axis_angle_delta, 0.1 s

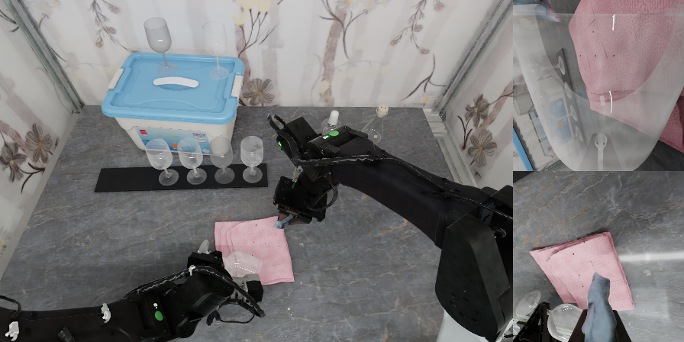R 308 -56 98, -3 29 -96, -23 -93 -28, 21. L 235 93 54, 79 -18 -59, -57 16 -81, 7. Camera -6 -2 712, 58 2 -81, 2 -100 -1

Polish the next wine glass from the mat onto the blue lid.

right position: -0.5 0.1 -4.6; rotation: -0.41 0.90 0.12 8.3; gripper: 0.0
left position: 0.3 1.2 -1.9; rotation: 0.74 -0.26 0.63 7.0; gripper: 0.0
